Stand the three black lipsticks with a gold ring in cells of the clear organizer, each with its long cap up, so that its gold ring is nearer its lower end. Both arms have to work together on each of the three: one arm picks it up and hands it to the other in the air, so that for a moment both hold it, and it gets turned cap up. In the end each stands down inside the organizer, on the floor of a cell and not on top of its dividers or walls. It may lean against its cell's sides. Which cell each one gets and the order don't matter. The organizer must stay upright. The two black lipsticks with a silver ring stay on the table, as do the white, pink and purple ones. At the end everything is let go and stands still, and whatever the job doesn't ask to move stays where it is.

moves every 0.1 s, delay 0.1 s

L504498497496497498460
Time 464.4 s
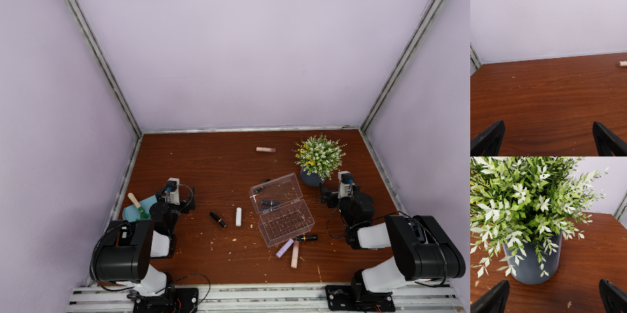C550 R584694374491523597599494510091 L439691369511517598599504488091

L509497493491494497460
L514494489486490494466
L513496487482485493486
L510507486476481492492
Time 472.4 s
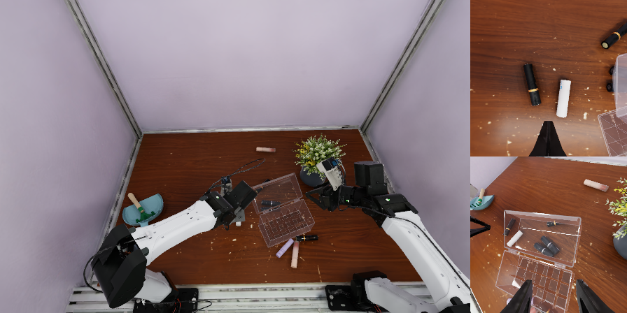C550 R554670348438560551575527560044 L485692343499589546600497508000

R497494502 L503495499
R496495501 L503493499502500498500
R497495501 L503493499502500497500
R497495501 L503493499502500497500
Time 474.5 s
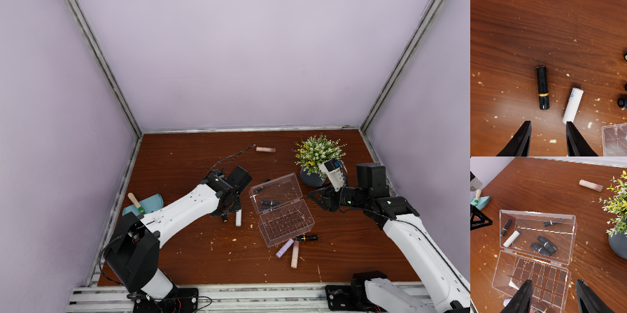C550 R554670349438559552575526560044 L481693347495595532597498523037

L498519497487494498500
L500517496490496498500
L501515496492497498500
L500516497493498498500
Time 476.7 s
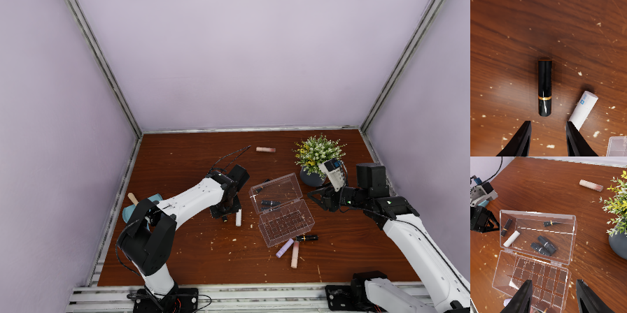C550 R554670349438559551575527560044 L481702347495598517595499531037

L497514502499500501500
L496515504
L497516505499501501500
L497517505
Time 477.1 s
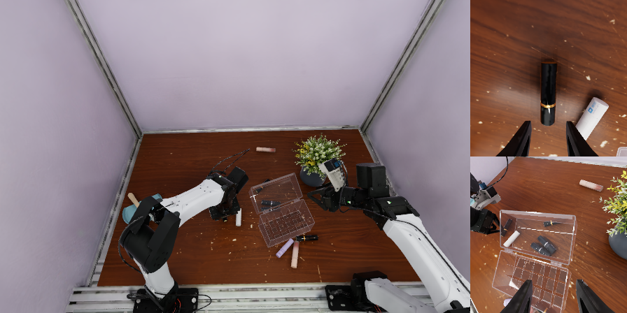C550 R554670349438559551575527560044 L479707347494599515595500533037

L499517506
L500517505
L501514506
L502511506
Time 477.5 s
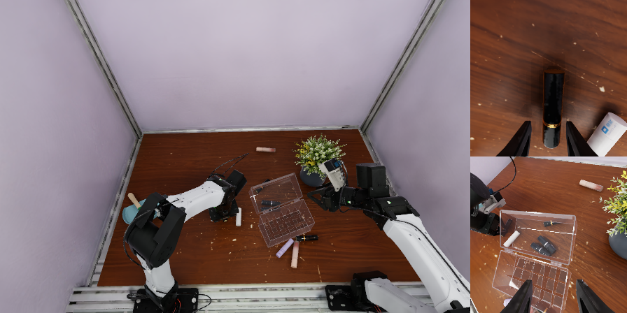C550 R554670349438559551575527560044 L478714348493599514595502532037

L502506505501502500493
L501503504501501500493
L500503502500501501495
L499502502
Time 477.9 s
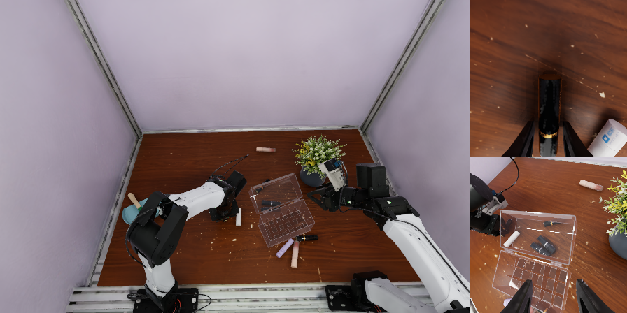C550 R554670349438559551575527560044 L479714349495599515595500532030

L499502501
L499502501
L499502502500501501470
L499502502500501501470
L498502500500501501482
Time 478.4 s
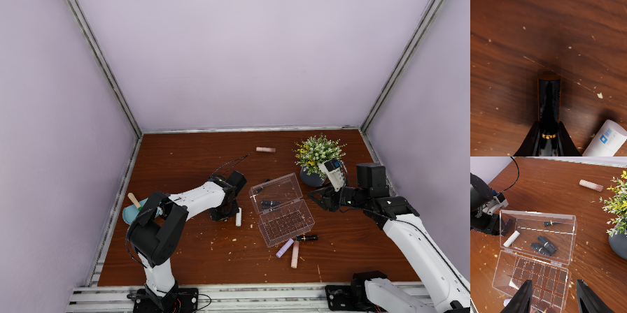C550 R554670349438559551575527560044 L479714349495599516595500532018

L498502500500501501482
L498502500500501501482
R493495501498498500500 L499488499500502501490
R486490502496496501500 L501475499501503501490
R478488503492492502500 L503465499507510501490
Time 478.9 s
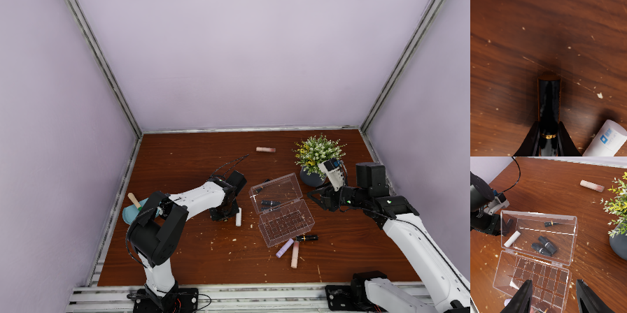C550 R553669349437559550574527561044 L479714349494599515595501531018

R476491502488490502500 L506458501513516500490
R474495500485488502500 L508453501517521500490
R474498497484487502500 L509455499519523500490
R473498495483486503500 L509459499519524501490
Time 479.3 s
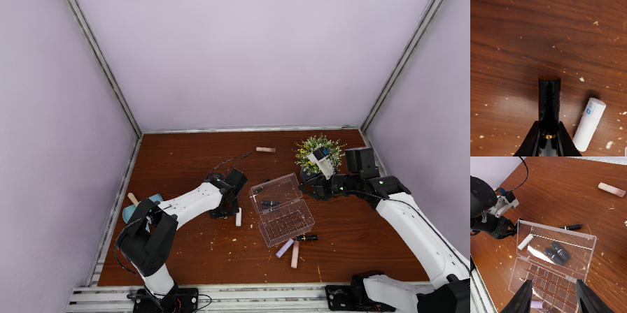C550 R543663353430562536566535567044 L480704348498597526599498515018

R473499494483486502500 L510462500519524502490
R472499494483485502500 L513461502520524501490
R472500493484485502500 L515460503521524500490
R472501492483484503500 L517460501521524499490
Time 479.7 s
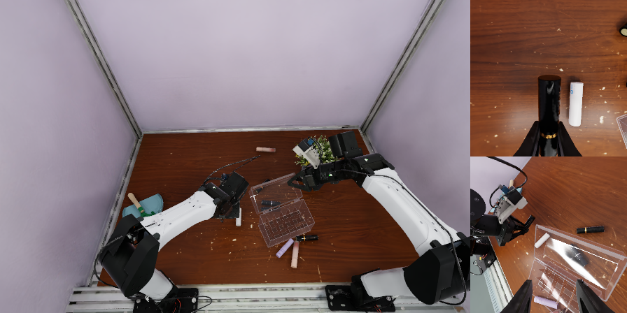C550 R535661354425564520557545569044 L483697347503593537600500494018

R473501491483484503500 L519460501522524499490
R473501491483484503500 L522461500522524499490
R473502490482484502500 L524462500522524498490
R473502489482484502500 L526463499522524498490
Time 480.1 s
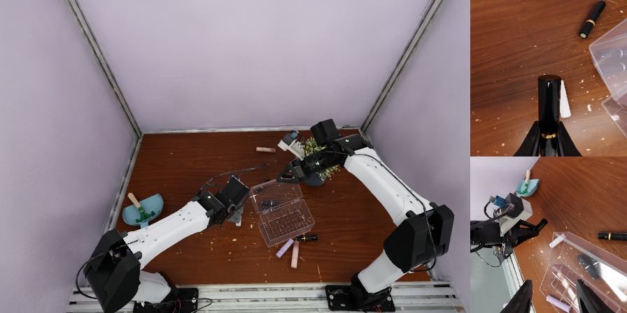C550 R525660356422563500545556570044 L487689345513586549595503470018

R474503488482485502500 L527464499522523497490
R484504487485489502500 L522469501518517497490
R487504486486490501500 L520470502517515496490
R489503487487491501500 L518470502516513496490
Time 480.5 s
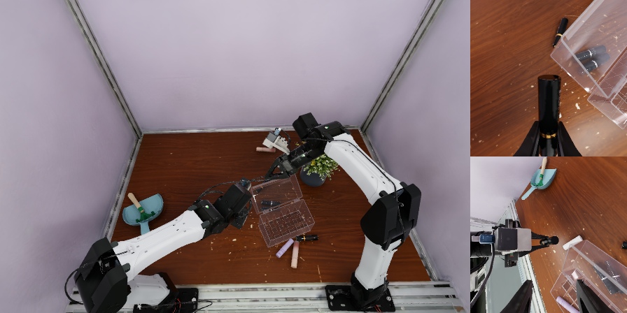C550 R517660356422560482534565568044 L493685343523579557586510451018

R487503489488491501500 L518470500515513495490
R489506488488492501500 L517469500514512494490
R492507487489494500500 L514470501512509494490
R494506488490495500500 L513472500511508494490
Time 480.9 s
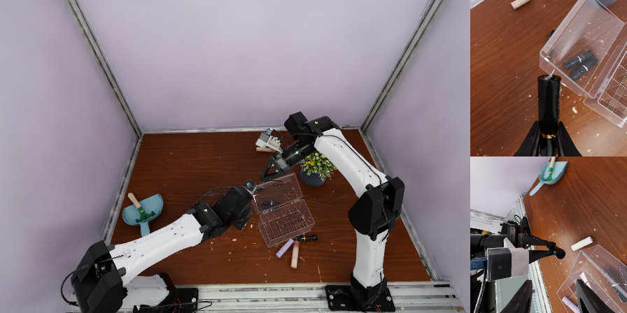C550 R512659356423557473528569566044 L496682343529575560580515442018

R494506489492496500500 L513473500510508494490
R493507490492496500500 L512474499510508494490
R494508491493497500500 L511475499509507493490
R496507493494497500500 L510477498508506493490
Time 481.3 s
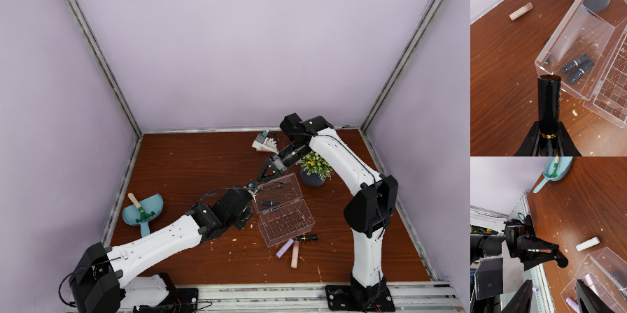C550 R510660354424556469526572565044 L498680343532572562577519438018

R499506494494498500500 L510477499506505493490
R500505495495499500500 L510478499506504493490
R501505495495499500500 L510479499505503493490
R501505495495499500500 L510479499505503492490
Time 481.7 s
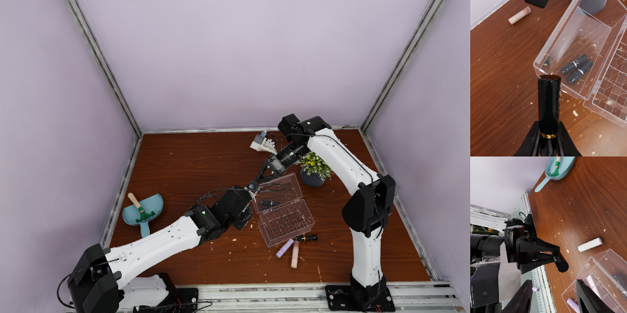C550 R509660354424556467525572564044 L498679343533571562575520437018

R501506495495499499500 L509479499505502492490
R501506496496499499500 L508481499505502493490
R501504497497500499500 L506486500503501495490
R501502498 L503494500
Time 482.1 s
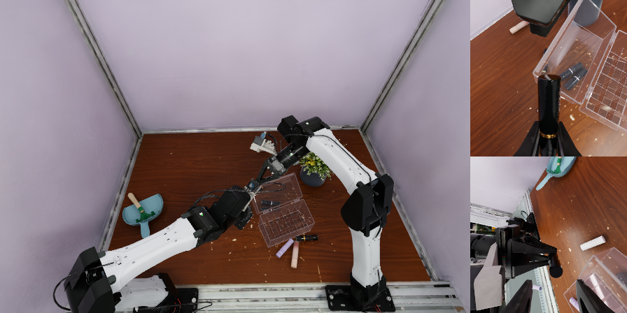C550 R509661353424555465525574562044 L500675342538567564575519436018

L502499501
hold
hold
hold
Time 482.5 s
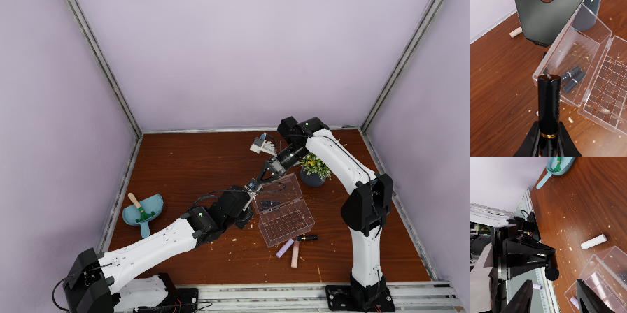C550 R509662352424554464525575561044 L500674342539566564575518436018

R496504495
R493509490
R490509487
R489500489505501502500
R490493494507501504500
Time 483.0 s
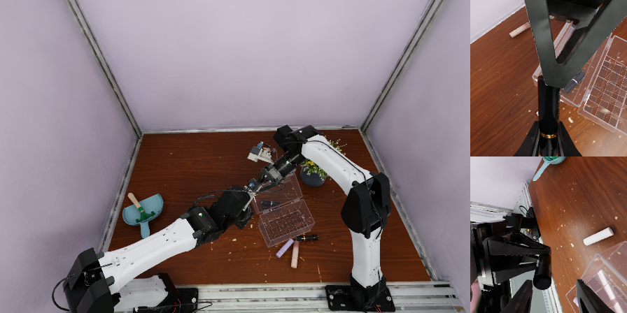C550 R507669348426554460527578557044 L500674342539566564575518436018

R492491497507502504500
R493493499506502503500
R493494499505502502500
R493493498505501502500
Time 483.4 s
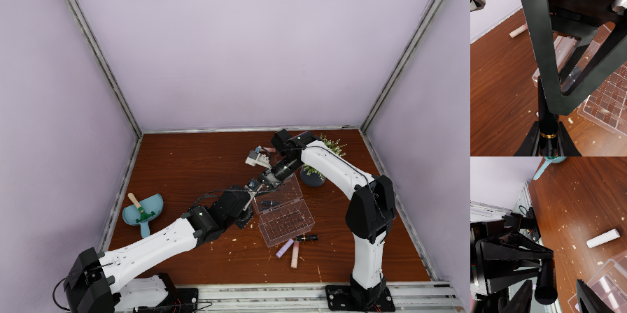C550 R505671346426554461526578558044 L501674343539566564575518436018

R494493497506501502500
R495492497506501502500
R497490499506501502500
R498489502506501502500
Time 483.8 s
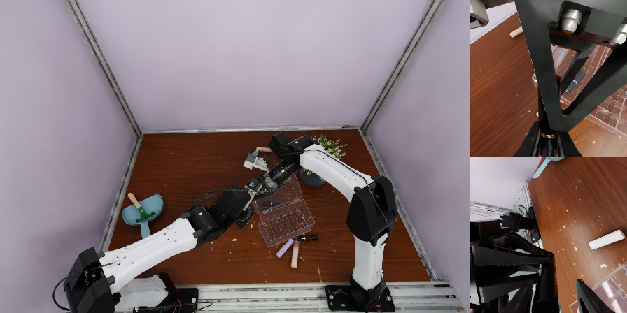C550 R504672344425554461526577558044 L501674343539566564575518436018

R499489503505501502500
R500489503505501502500
R500489502504501501500
R500489502504501501500
R500490502504501501500
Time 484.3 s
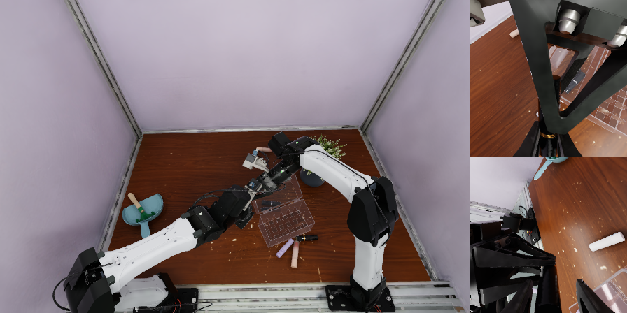C550 R503672344425554462525577559044 L501674343539566564575518436018

R500492502504501501500
R500495502503501500500
R500500502
R500503502
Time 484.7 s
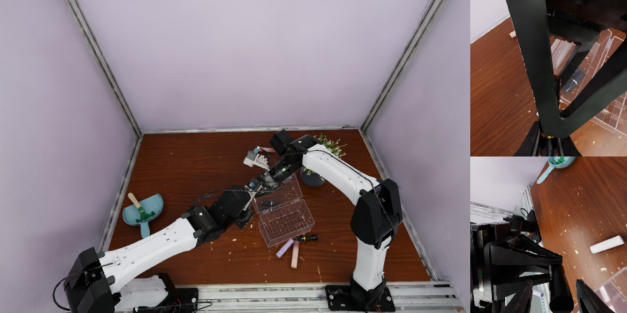C550 R503669344424554464524576561044 L501674343539566564575518436018

R500503501
R500502501
hold
hold
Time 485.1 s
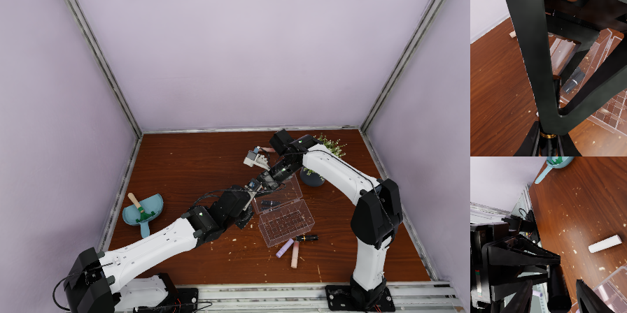C550 R503669344424555465525575561044 L501674343539566564575518436018

R499501500500500500460
R500501500499500500460
R500501500499500500478
R499500499499499501483
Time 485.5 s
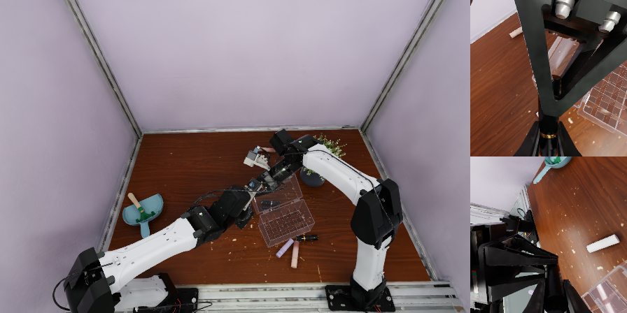C550 R504670345424555465526574562018 L501674343539566564575518436018

R499500499499499501483
R499500499499499501483
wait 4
L499500500500500500520
L499500500500500500520
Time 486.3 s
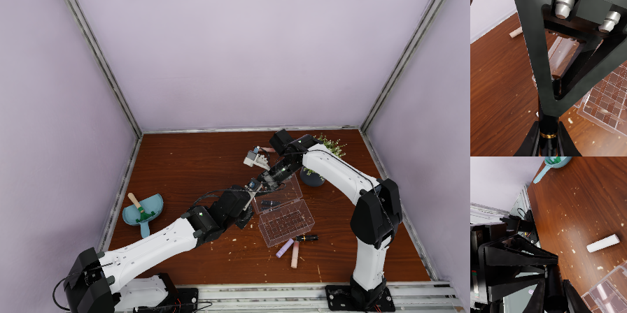C550 R504669345425555465526574562018 L501674343539566564575518436019

L500500499500501500518
hold
R500502501
R500502501
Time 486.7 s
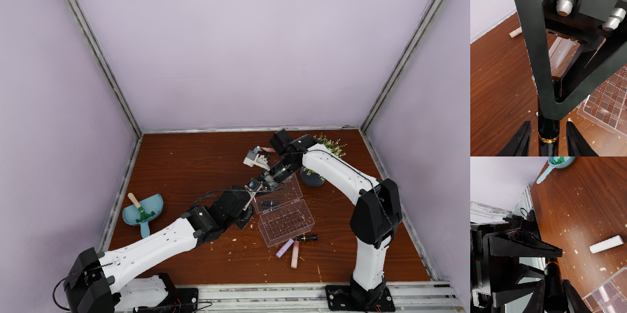C550 R503669344424554464524575561018 L501674343539566564575518436037

R510498501503501496490 L489505507498501500500
R519495501505501493490 L478509514495502500500
R527493500509501489490 L472514524491502500500
R532492497511501485490 L471520528488503501500
R539493492509502482490 L466526532487501505500
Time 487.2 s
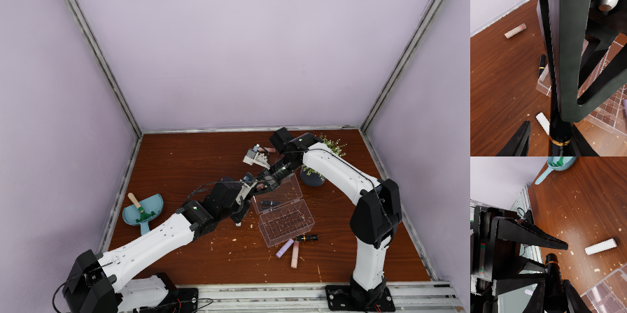C550 R503668347425558468523569569018 L499674347550566556570506429039

R546494485508504478490 L461532539486498509500
R553492478505504476490 L454536544486495512500
R556491471502505476490 L447539548486491514500
R552493465495504479490 L442539540490486517487
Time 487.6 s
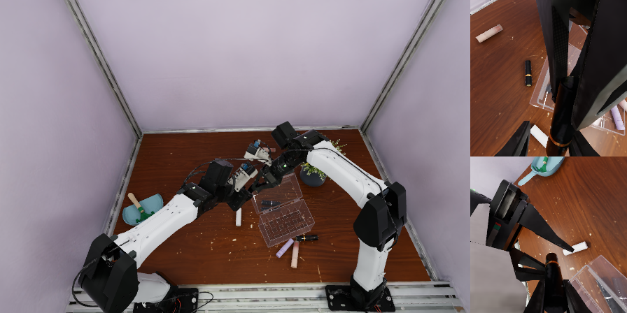C550 R506667352429568482529552580018 L503675353563568538558492419039

R548494458488504481490 L438538532494481520486
R546496453483504483490 L434538528497477522491
R545496452482504483490 L432538531497475523500
R545496452482504483490 L432538531497474523500
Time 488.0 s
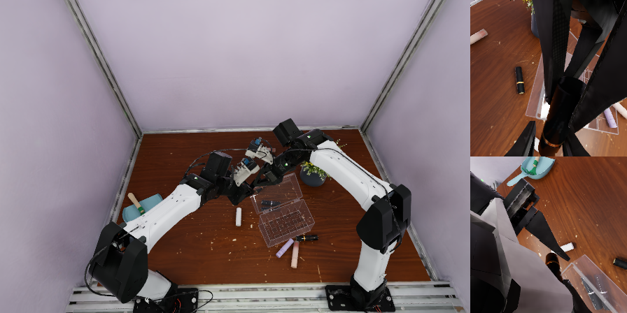C550 R507666355431571489531544584018 L505675354569566530551487415028

R545497452482504483490 L432539531497474523500
R546497452481504483490 L432538531497474524500
R546497452481504483490 L432539531497473524500
R546497452481504484490 L432539531497473524500
R545497452481504484490 L432539531498473523500
R545497452481504483490 L432539531498474524500
R546497452481504483490 L432539531498474524500
R546497452481504483490 L432539531497473524500
R500500500500500500490 L500500500500500500500
hold
L497502502
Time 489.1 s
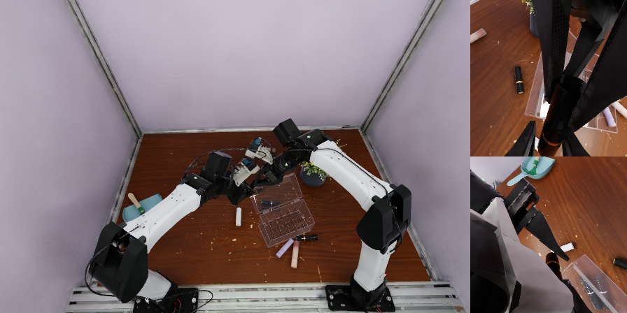C550 R507666355431571489531544584018 L505675354569566529550486414027

R504500500 L496502503
R504500500 L496503503
R504500499 L490499500500498502507
R503500499 L484496498500498502507
R503498500 L476491494
R503496501 L470485491
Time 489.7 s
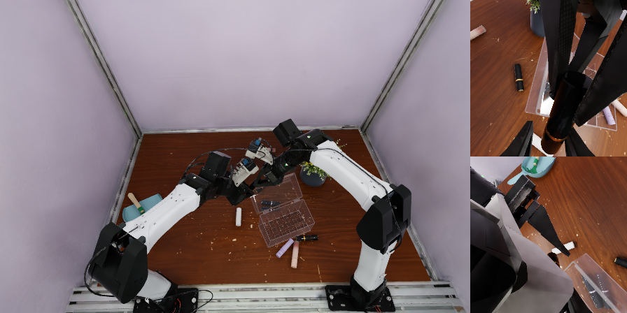C550 R507666354431571488531544584018 L503675354568567529551485415033

R506492502 L468484490
R510490503 L470487488
R518489500502501497490 L472493495496501502500
R524491496503502494490 L472497502492502503500
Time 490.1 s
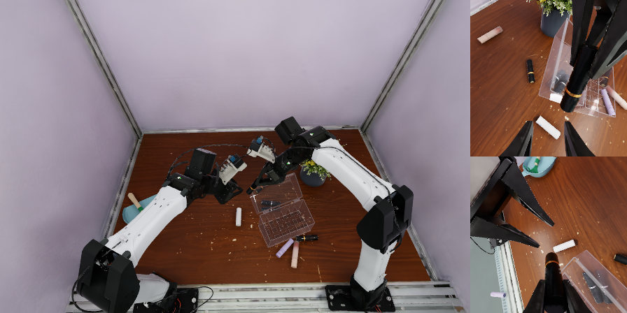C550 R509663354431572488532545584018 L493669353566567534554488417033

R530495489504502489490 L482506516489502504500
R535492486507503487490 L495515525488503504500
R535489486509503487490 L504523522487504504500
R536493484510503486490 L510527520487503504500
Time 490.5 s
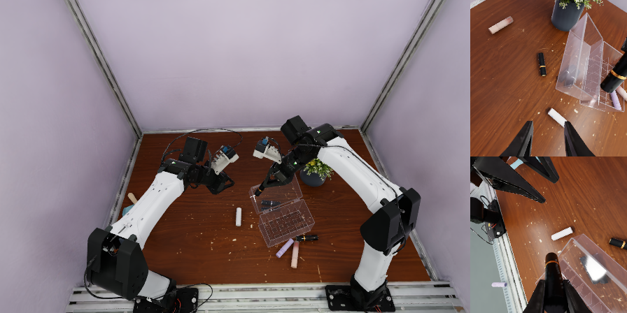C550 R516662351438577488536542584018 L488670361562573529557484419033

R535500484509504485490 L514525520488501503500
R533505484508504484490 L517522520489500503500
R528510483508504484490 L520526519488499504492
R524514482509504484490 L524529516487499505492
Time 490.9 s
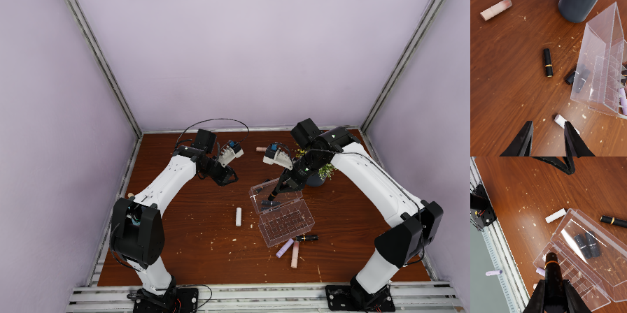C550 R526661345448585494542532585018 L491678370559578521557477421032

R519516481508504485490 L523530513488498505500
R510518485510504485490 L523532512487497506500
R503521490511506486490 L523533511486497506500
R499523493511506487490 L523531511487497506500
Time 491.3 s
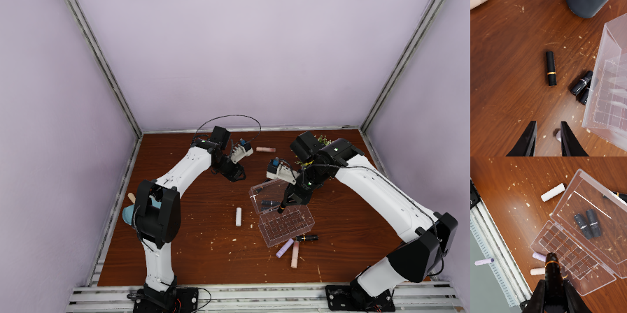C550 R530667336461592496546523586018 L499687377555583513559472424026

R497522498511507488490 L522532507487497506500
R496519504512508489490 L519531503487497506500
R495515506512508491490 L517528501488497505500
R496513506511507493490 L513525499489497505500
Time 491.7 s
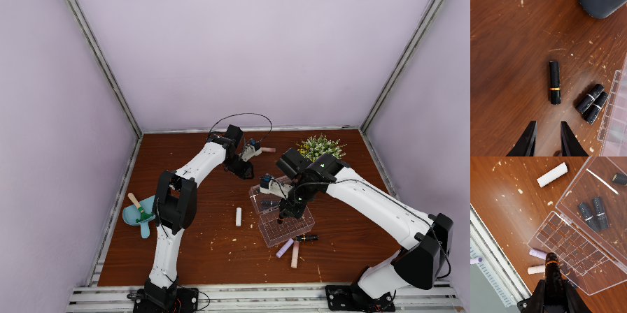C550 R529675331474597501548513587018 L507695382551586506562469428026

R497510508510507494490 L509521497490498504500
R498510508509506496490 L507518496492498504500
R498509508507505497490 L506517495493499503500
R498511508506504498490 L505517494493499503500
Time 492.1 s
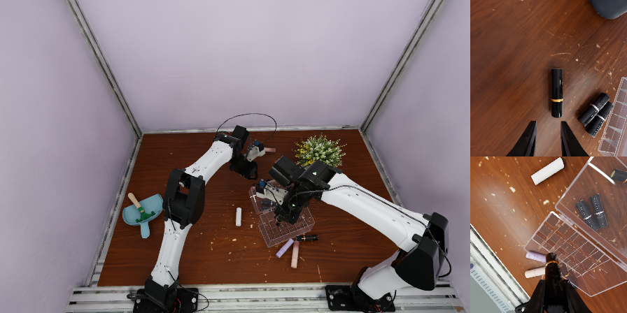C550 R527678330480598506551506586018 L510700384549587503564466431026

R498509508506504499490 L505517494494500502500
R497510507506503499490 L505517495494500502500
R497510506505503499490 L505517495495500502500
R496509506505503499490 L506516495495500502500
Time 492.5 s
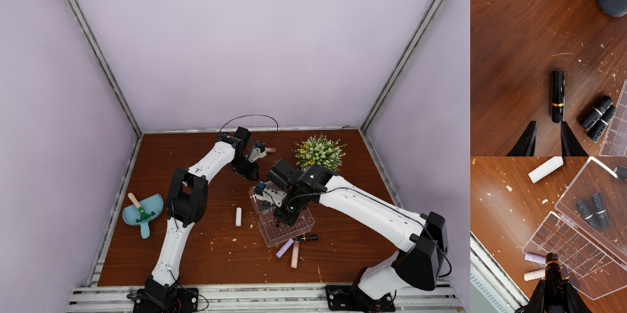C550 R527680330481598506552505585018 L511702384548588501565465432026

R497507507505503499490 L505513494495500502500
R498506507505503499490 L504510495496500502500
R499505507505503499490 L502509494496499502500
R499505507505503499490 L500509494496499501500
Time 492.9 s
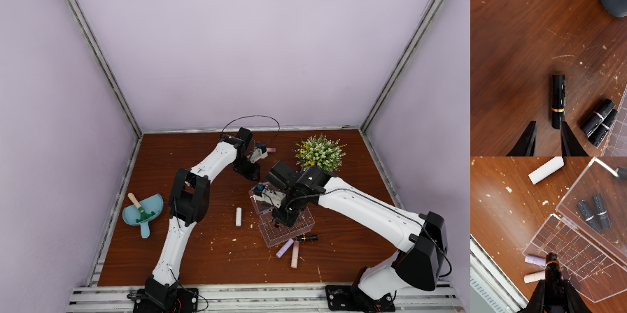C550 R526681330481598507552504585018 L513704384547588500565465432026

R499505506504503499490 L500509493496500501500
R499504506504502499490 L501509493496500501500
R499503505504502500490 L500509493496500501500
R499502505503501500490 L500509494497500501500
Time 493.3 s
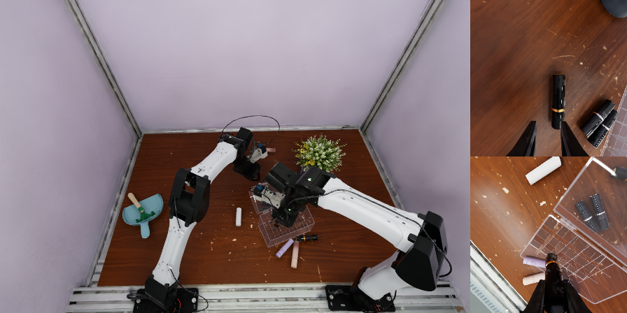C550 R526682331482598510553502585018 L513704384547588500565465433026

R500500503 L500507495
R500498502 L500505496
L500502499
hold
